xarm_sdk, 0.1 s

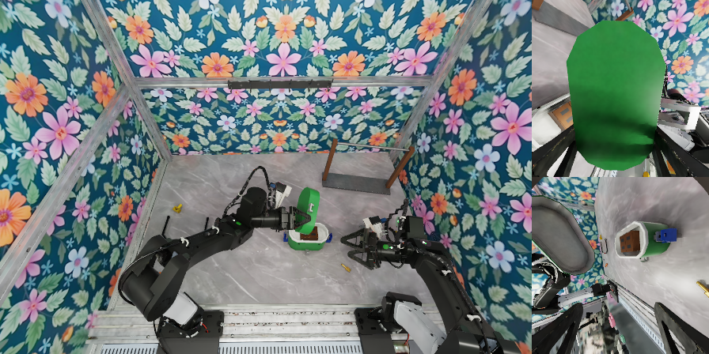R 181 -188 160, 30 84 -45, -13 -43 -89, 93. L 261 -44 206, 13 -95 -28, -44 -31 84, 82. Camera -114 71 888, 63 0 -78, -2 -100 -1
right.set_servo_cartesian([181.3, -187.6, 159.7, -116.7, -1.4, -19.2])
right.set_gripper_position(848)
left.set_servo_cartesian([261.1, -44.0, 206.1, 108.2, -27.2, -0.7])
left.set_gripper_position(747)

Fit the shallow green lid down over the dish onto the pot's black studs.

right.set_servo_cartesian([179.1, -186.0, 160.8, -116.3, 0.1, -19.2])
right.set_gripper_position(850)
left.set_servo_cartesian([252.3, -39.1, 180.7, 121.1, -31.2, -16.5])
left.set_gripper_position(375)
